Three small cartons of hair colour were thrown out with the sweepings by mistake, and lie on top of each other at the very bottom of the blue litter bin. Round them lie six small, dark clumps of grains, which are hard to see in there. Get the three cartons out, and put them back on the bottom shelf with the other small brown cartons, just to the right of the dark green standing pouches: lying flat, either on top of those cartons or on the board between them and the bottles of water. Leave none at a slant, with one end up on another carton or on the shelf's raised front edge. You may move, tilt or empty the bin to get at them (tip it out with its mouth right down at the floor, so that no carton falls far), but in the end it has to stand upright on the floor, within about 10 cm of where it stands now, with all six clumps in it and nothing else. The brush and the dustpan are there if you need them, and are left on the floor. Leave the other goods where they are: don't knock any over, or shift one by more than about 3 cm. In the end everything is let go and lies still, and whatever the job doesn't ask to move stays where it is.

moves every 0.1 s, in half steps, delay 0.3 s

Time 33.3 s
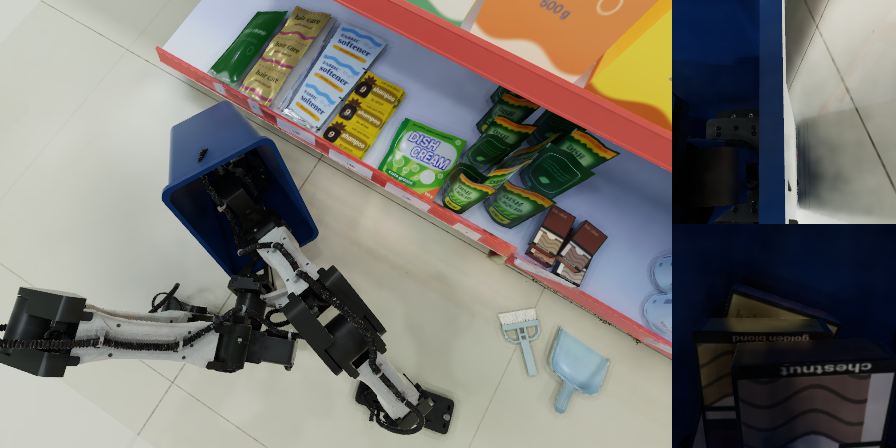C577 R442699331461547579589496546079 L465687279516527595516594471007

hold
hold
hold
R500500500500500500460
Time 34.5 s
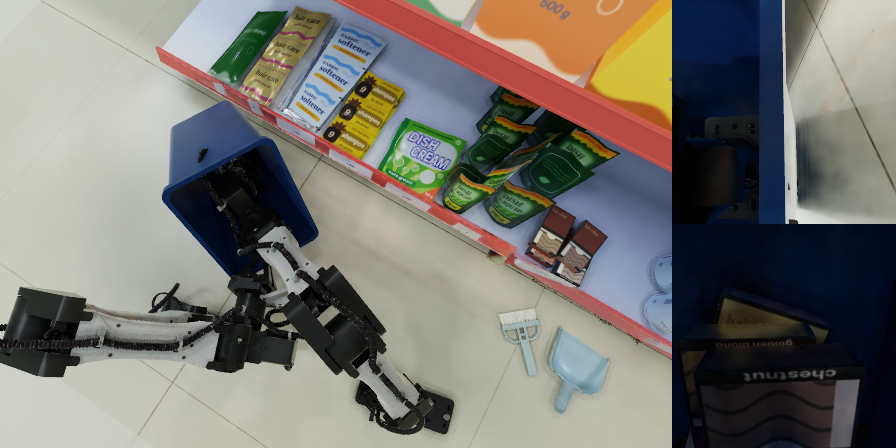C577 R442698332462547580589495545045 L465687279516527595516594471007

R526436429499496502490
R541412401497494503490
R546396388499494502490
R542382381500494506490
R541376377502494508490
R547382377502496508490
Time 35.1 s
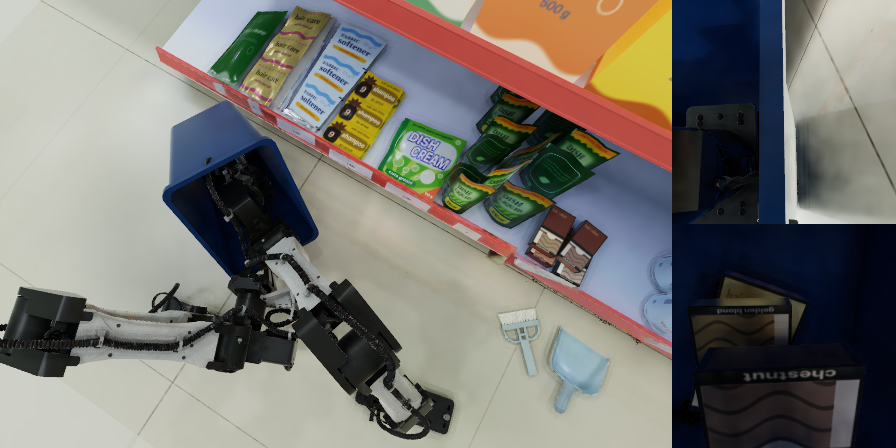C577 R450692322462549579589494546045 L465687279516527595515594470007

R555392377500498508490
R560402378498500507490
R561410377495500505490
R568430394493502504490
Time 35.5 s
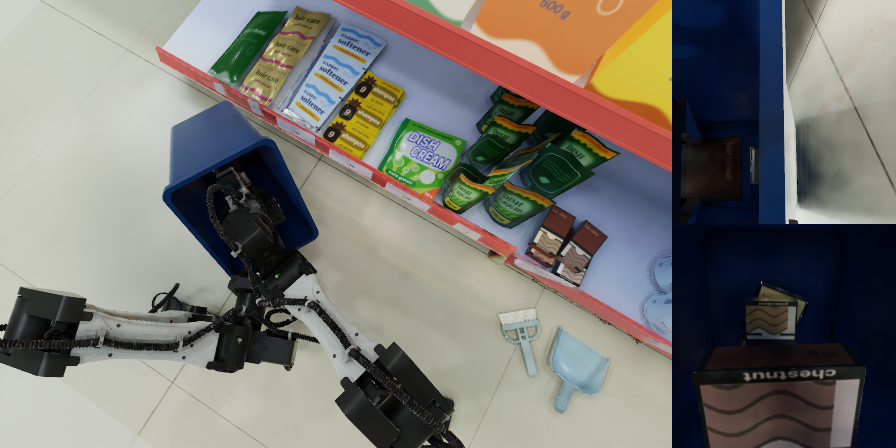C577 R455673304458546578587495550045 L465687279516527595515594470007

R575452413490506503490
R573478434489508499490
R583498454487512497490
R594508472487514499490
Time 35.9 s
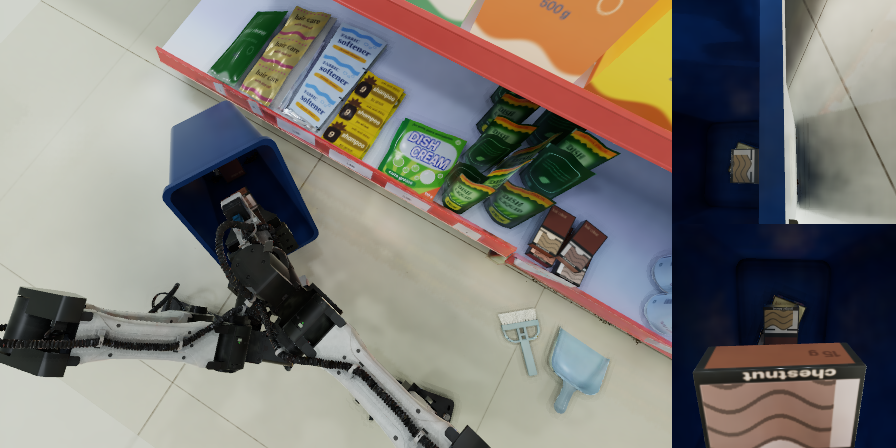C577 R464657290455543578586497551045 L465687279516527595515594470007

R607508481488516501490
R580506482490512503490
R569502481491510505490
R569506479490508507490
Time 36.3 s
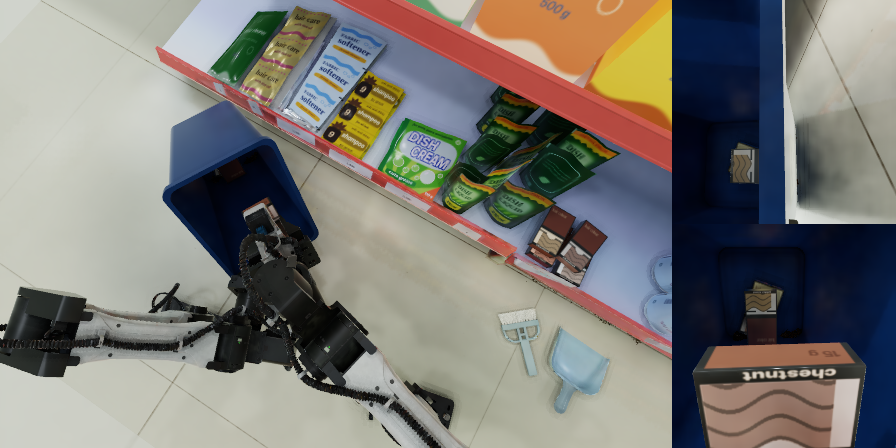C577 R477656287463548579590497544045 L465687279516527595515594470007

R586508482490510507490
R574506482491508507490
R566504477491506507490
R568508475489506505490
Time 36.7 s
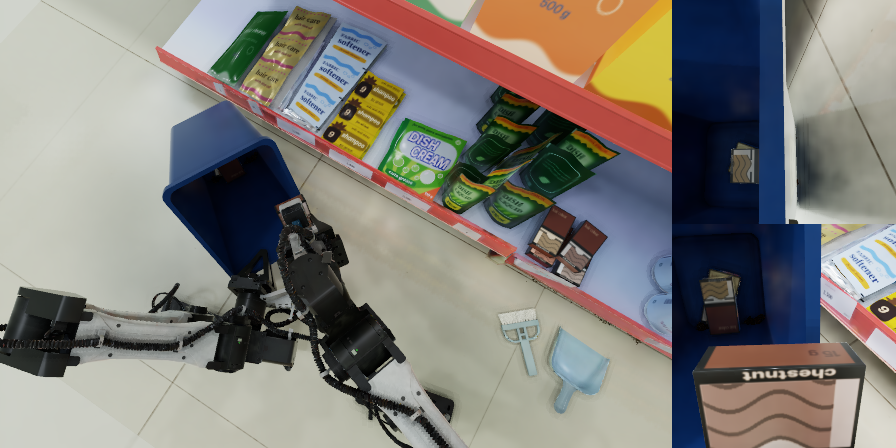C577 R489656288470551581593498536045 L465687279516527595516594470007

R582510475489510505490
R563508474493506504490
R560510469493504504490
R562512468490504503490
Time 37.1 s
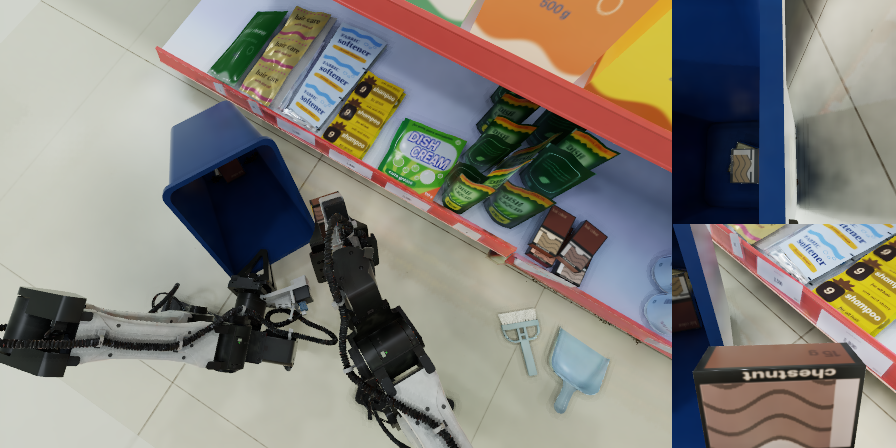C577 R503655289476553581596501527045 L465687279516527595516594470007

R579512470488510503490
R556508470490506503490
R554506469493504504490
R557502468493504504490
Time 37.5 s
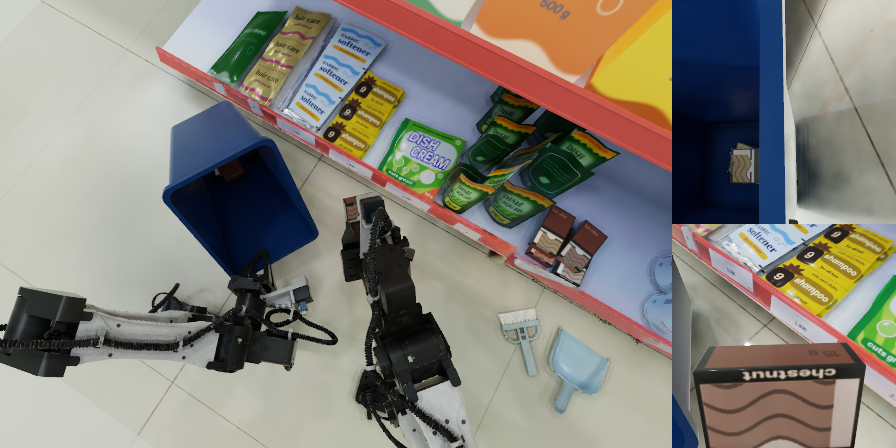C577 R516656288484556581598502518045 L465687279516527595516594470007

R574496469495510505490
R552494469497506505490
R543490469497504505490
R550488470497504505490
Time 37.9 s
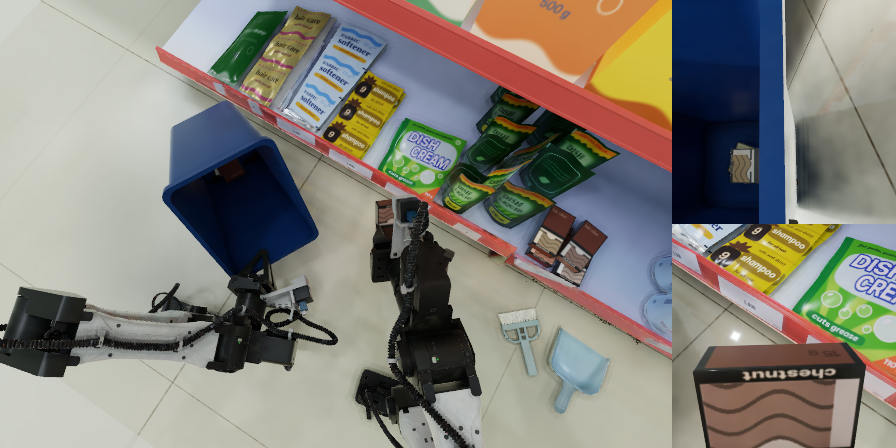C577 R529658286492561578600503508045 L465687279516527595516594470007

R568484469497510505490
R547478475501506504490
R541480476501504504490
R545486475499504502490
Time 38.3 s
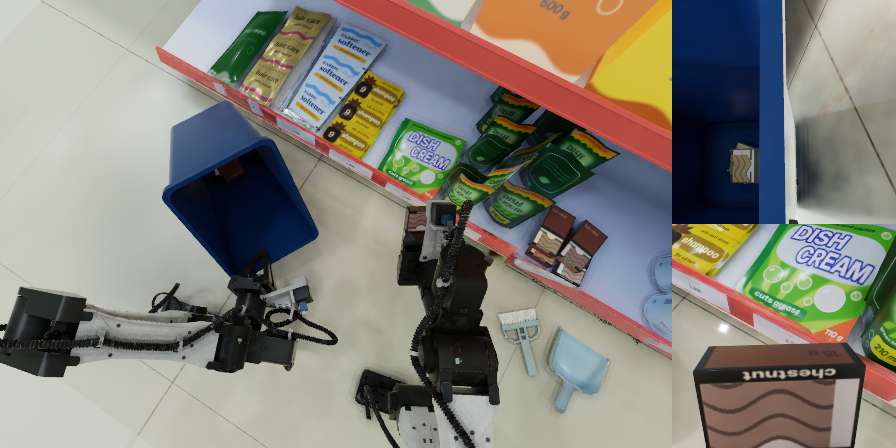C577 R541660283499566575600504498045 L465687279516527595516594470007

R563488474497510503490
R544490479497506503490
R540494481497504505490
R546496479495504505490
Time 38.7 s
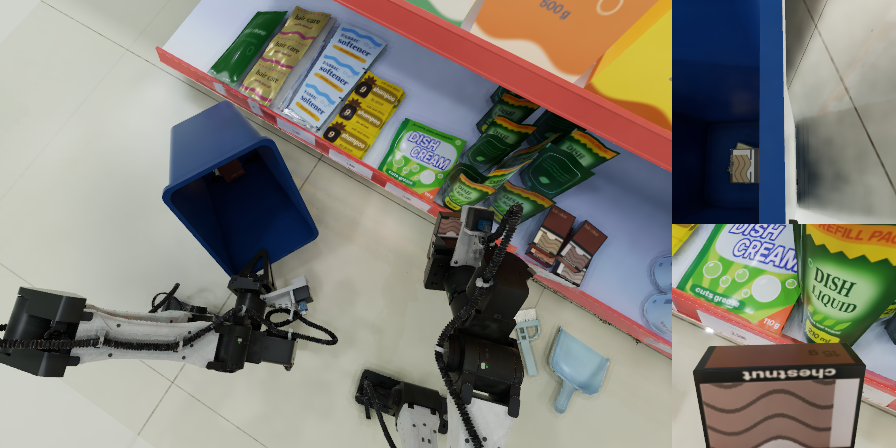C577 R553659280506568573599504488045 L465687279516527595516594470007

R564494476495510504490
R543492482497506503490
R538494481499504502490
R544494478499504504490
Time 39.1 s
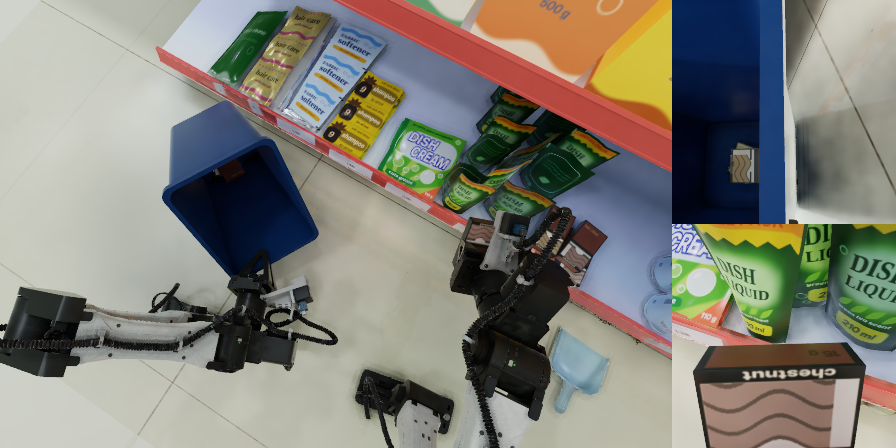C577 R566661277513571569597504478045 L465687279516527595516594470007

R561496475497510505490
R543494482499506502490
R539494483499504502490
R544494479499504502490
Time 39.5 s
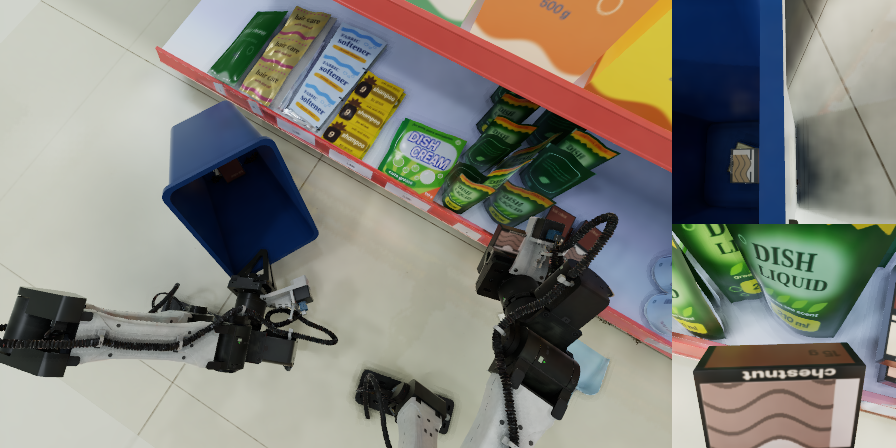C577 R577662274519574564595503469045 L465687279516527595516594470007

R561494473497510503490
R542496480499506502490
R538496479499504504490
R544496478499506504490
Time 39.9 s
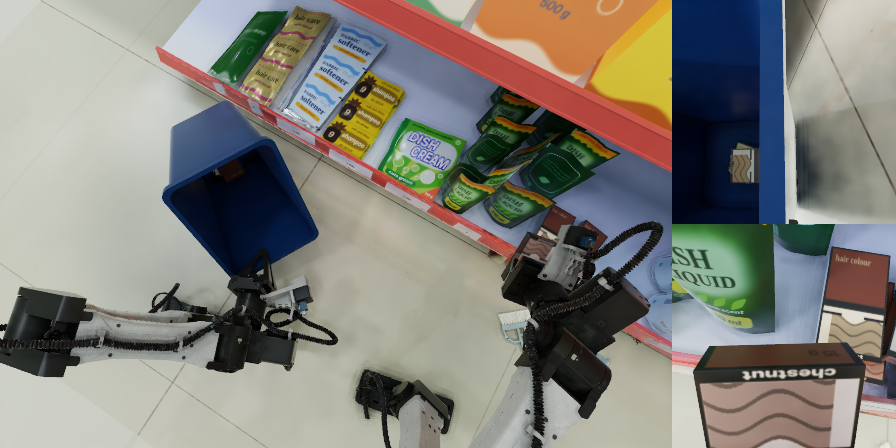C577 R589663270524577559592502461045 L465687279516527595516594470007

R561494473499510502490
R542494480
R534494482501502502490
R529492484501502502490
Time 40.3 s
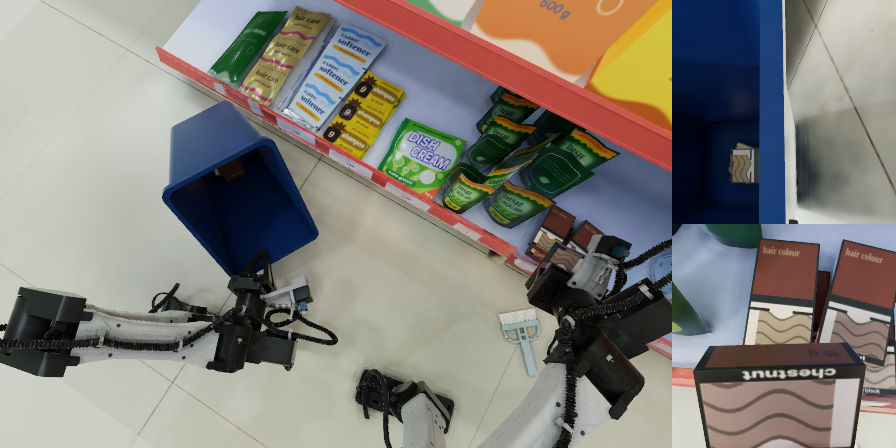C577 R600664266528579555588501453045 L465687279516527595516594470007

R531492485501502504490
R523494487501502504490
R516494489
R506492492503500503490
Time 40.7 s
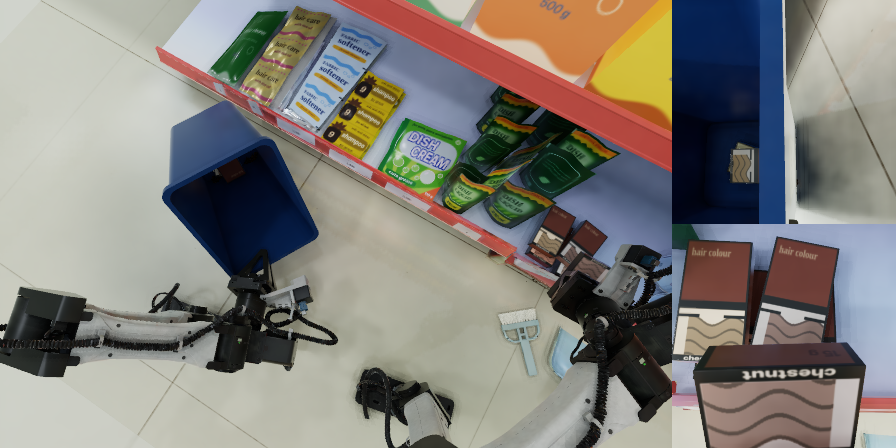C577 R609665262531580551586499449045 L465687279516527595516594470007

R503492495
R501490498
R501492498503498503490
R501492498
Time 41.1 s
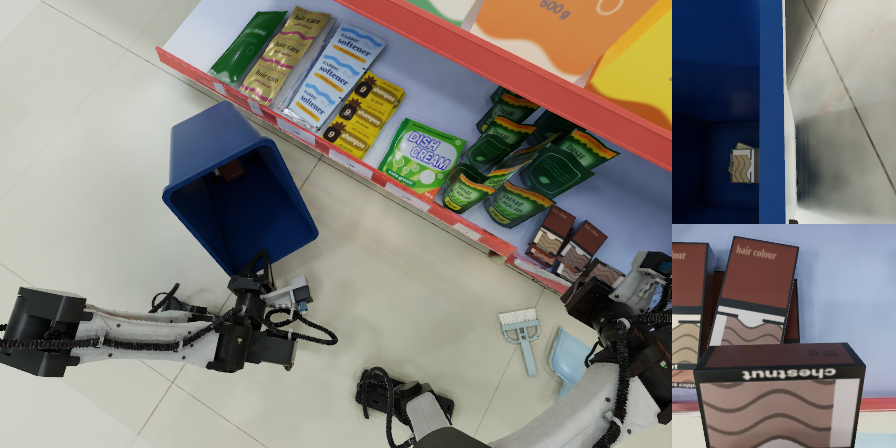C577 R614666260532581549584499446045 L465687279516527595516594470007

R499492498503500503490
R498492499
R492490500
R490490501
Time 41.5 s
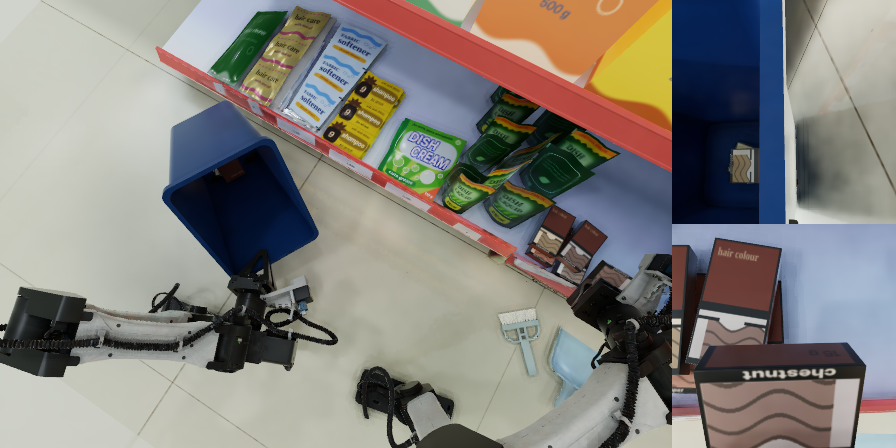C577 R616666259533581548584498445045 L465687279516527595516594470007

R488490501
R488490501
R488490501505498503490
R490490501
R490490503
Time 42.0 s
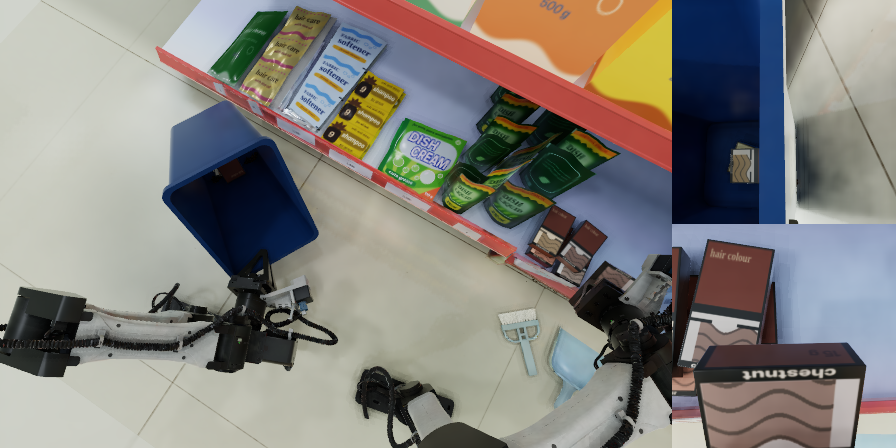C577 R617666259533581548584498445045 L465687279516527595516594470007

R490490503
R492490502
R496490501
R496490501
